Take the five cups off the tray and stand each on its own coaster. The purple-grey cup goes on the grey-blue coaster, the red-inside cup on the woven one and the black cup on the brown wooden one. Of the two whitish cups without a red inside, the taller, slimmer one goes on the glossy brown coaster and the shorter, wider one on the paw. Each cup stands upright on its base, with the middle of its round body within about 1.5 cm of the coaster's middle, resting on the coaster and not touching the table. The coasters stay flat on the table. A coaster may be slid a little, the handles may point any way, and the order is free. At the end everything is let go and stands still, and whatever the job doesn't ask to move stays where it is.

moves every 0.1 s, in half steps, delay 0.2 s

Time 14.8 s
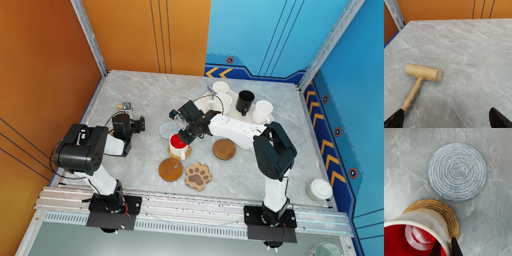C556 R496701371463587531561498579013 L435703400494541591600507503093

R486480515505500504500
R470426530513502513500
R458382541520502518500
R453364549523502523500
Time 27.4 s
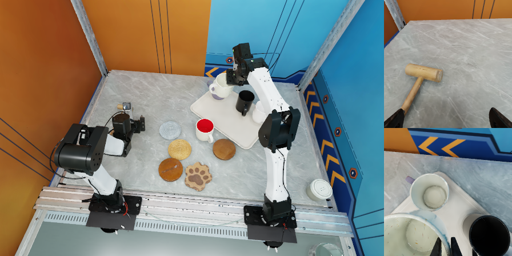C556 R554668431499579561600498503010 L435703400494541591600507503093

R487544448479488495491
R476544429482480495491
R462510419493472500491
R448478417508466504491
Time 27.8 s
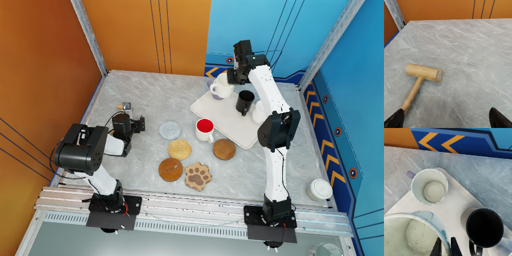C556 R555675424501586551600495507010 L435703400494541591600507503093

R442468418514464507491
R437484407514460507491
R433508401509456506491
R428528387506450506491
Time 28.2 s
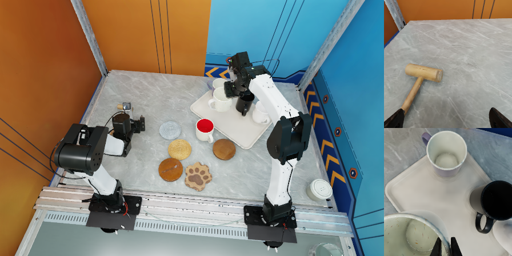C556 R548673407492586551597495523010 L435703400494541591600507503093

R424534377503448505491
R423534371504446507491
R421528370504446507491
R421536365502444506491
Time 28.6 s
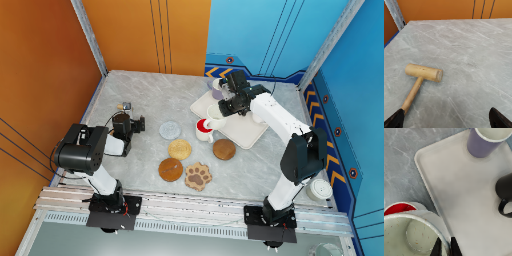C556 R537679384478585548587495549010 L435703400494541591600507503093

R424546359498444504491
R427560353494446502491
R430566347490446500491
R436556367493452500491
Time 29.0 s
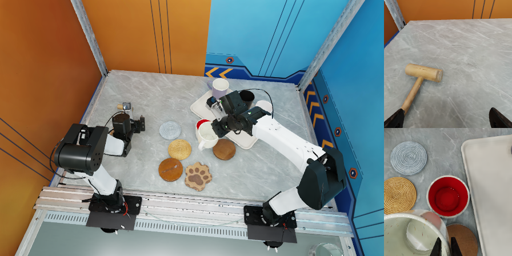C556 R527683364465583543572495569010 L435703400494541591600507503093

R439542384498458504491
R455544422499470506491
R469552446498478504491
R482546473498490504491
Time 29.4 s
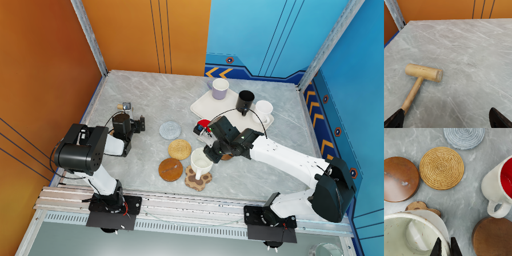C556 R517691343457585531553495585010 L435703400494541591600507503093

R488536489499494503491
R489524495
R492520498
R495520496
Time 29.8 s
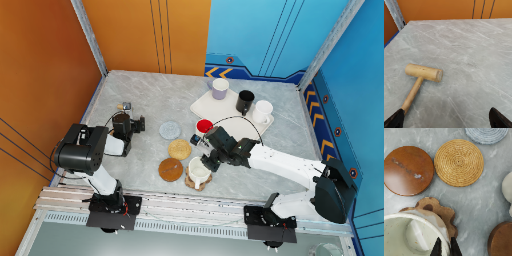C556 R516695341455584530550496587010 L435703400494541591600507503093

R498520494
R500520493493498497491
R500520493493498497491
R499520491493498497491
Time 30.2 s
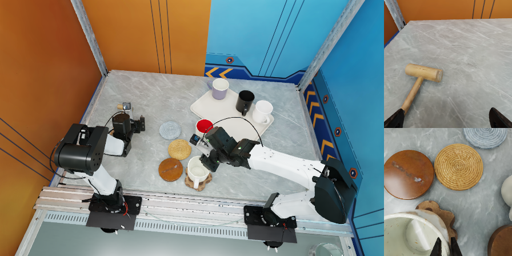C556 R516695341454583531550495587010 L435703400494541591600507503093

R499520491493498497491
R500520493493498497491
R500518493494498499491
R498512494
R498504497
R501504497
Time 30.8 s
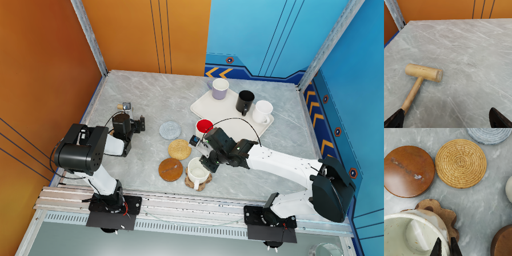C556 R515697341454584529549497587010 L435703400494541591600507503093

R501504497
R503504498
R503504498
R503504498
R503504498
R503504498
R503504498
R503502498
R503508498
R503512498
R502512496499500498521
R503512498498500497521
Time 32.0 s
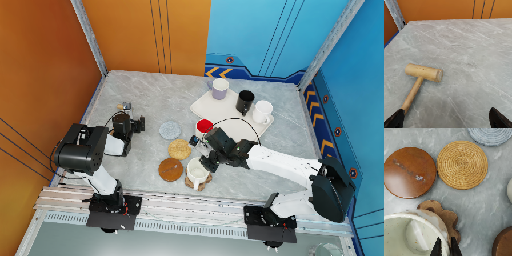C556 R515697340453583529549497587010 L435703400494541591600507503093

R506502498499502496516
R509492499498502494500
R510462500500502493500
R510432500500502493500
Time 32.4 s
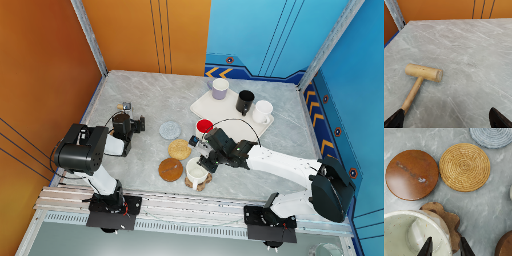C556 R514697340451583528548498588029 L435703400494541591600507503093

R509414503501502494500
R512414499501502494500
R520452494499504491500
R523482492497502488500
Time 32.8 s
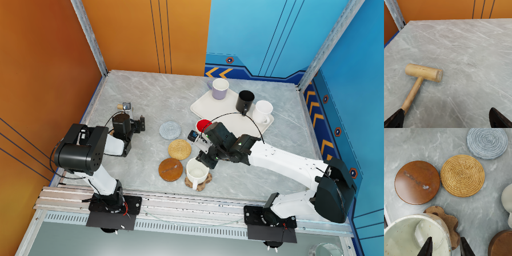C556 R512686341449581529548498588029 L435703400494541591600507503093

R525500490497504488500
R521498495498504489500
R516494499500504493500
R514492500500504493500
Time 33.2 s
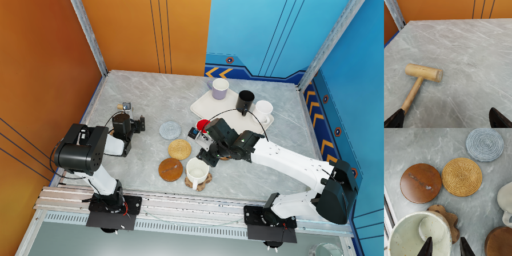C556 R513685340451583528548499588029 L435703400494541591600507503093

R511490502503504493500
R508490504
R507494503
R504498502
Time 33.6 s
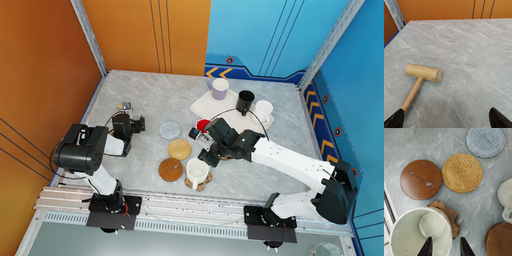C556 R515684340453584527549498587029 L435703400494541591600507503093

hold
hold
hold
hold
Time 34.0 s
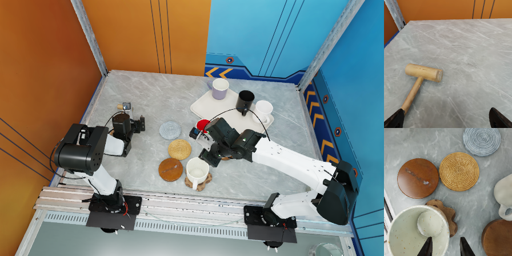C556 R515684340455584529549497587029 L435703400494541591600507503093

R504504531498502501500
R511508560497506499500
R523516605497512495500
R526526632496512493500
R530532648494510494500
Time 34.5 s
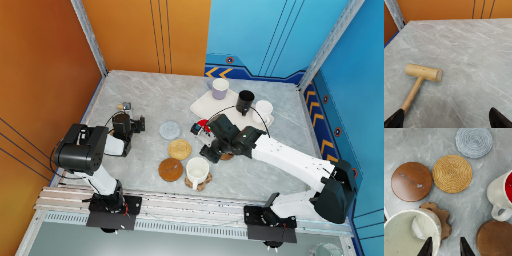C556 R518683348457585531555497584029 L435703400494541591600507503093

R531532653494508494500
R528530641494506494506
R525528626492504496506
R520528590492502496500
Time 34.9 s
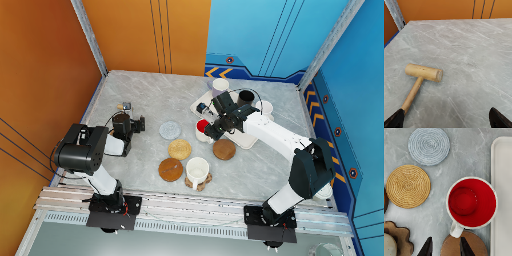C556 R524687375464587535564496576031 L435703400494541591600507503093

R517528568491500497500
R510528529491496497500
R506524508490496500500
R503524493490494500500
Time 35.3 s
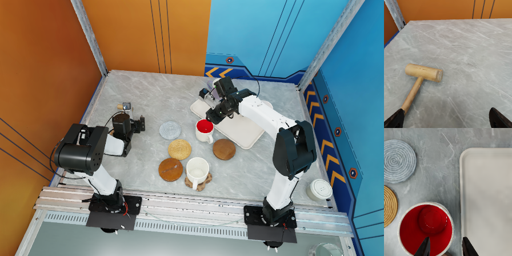C556 R526688390467587536567495574034 L435703400494541591600507503093

R502522492491494501500
R501522494493496500500
R502522496493496500500
R502520496493496500500
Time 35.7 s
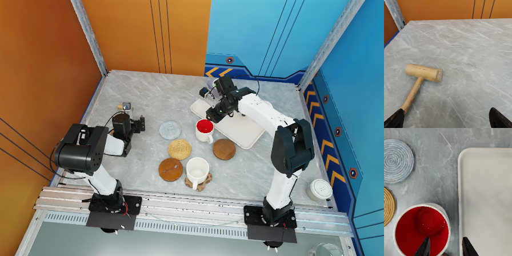C556 R526688390467588535567495574034 L435703400494541591600507503093

R502516496
R501508497
hold
hold
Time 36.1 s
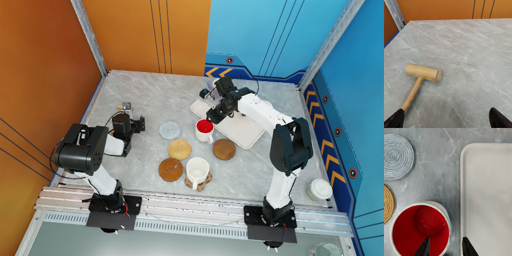C556 R527691390466589532565498576034 L435703400494541591600507503093

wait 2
R498524504
R494548509
R492564510
R494572509
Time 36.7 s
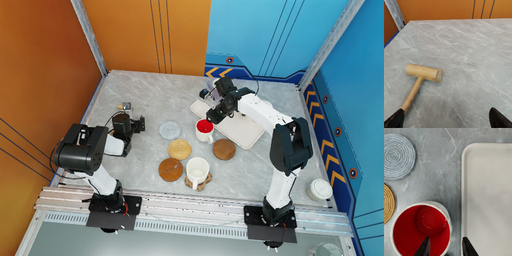C556 R526692390466589532565498576034 L435703400494541591600507503093

R494554506
R494532509
R493514507507502503500
R494508506
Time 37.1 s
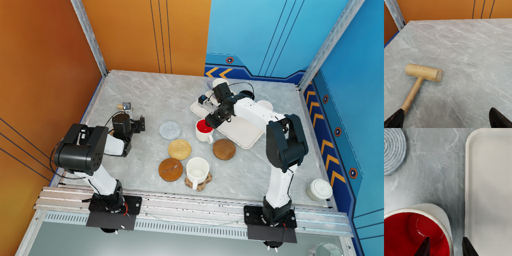C556 R526701391467589530565499576034 L435703400494541591600507503093

R498510501
R499508498
R499508498
R501508497
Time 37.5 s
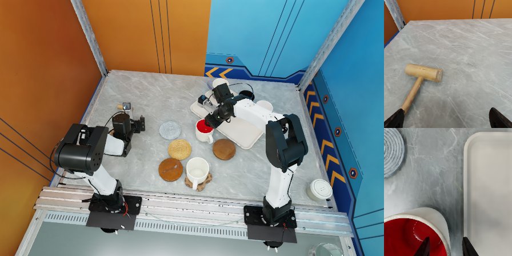C556 R526702391466589532565498576034 L435703400494541591600507503093

R499504498
hold
hold
hold
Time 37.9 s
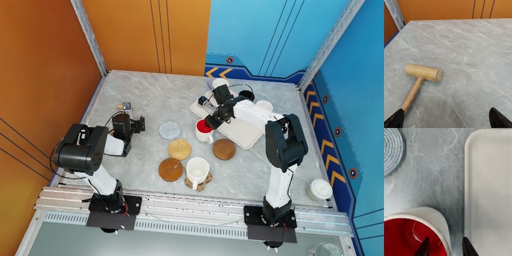C556 R526703391466589532565498576034 L435703400494541591600507503093

hold
hold
R502500499499500498465
R502500499500500500465
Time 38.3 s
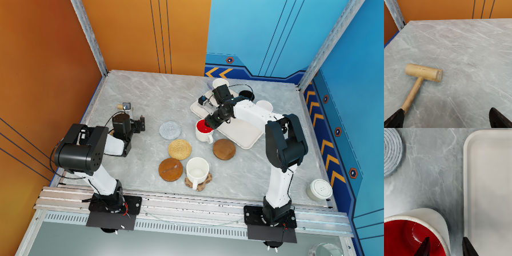C556 R526703391466588532566498575024 L435703400494541591600507503093

R502498499500500500486
R499498498500498500490
R499482498500498500490
R499466498500498500490
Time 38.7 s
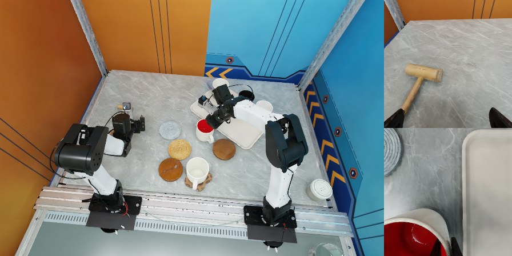C556 R526703391467589532566497575011 L435703400494541591600507503093

R499440498
R498416501
R493418507
R491430511509498506490
R493448507509498506490
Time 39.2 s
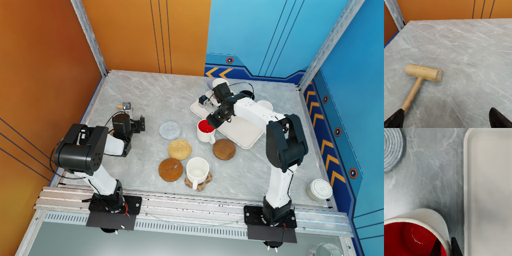C556 R527699390469591529566499575011 L435703400494541591600507503093

R493454507509498506490
R491452511512498507490
R490450514512498507490
R490450514512498507490
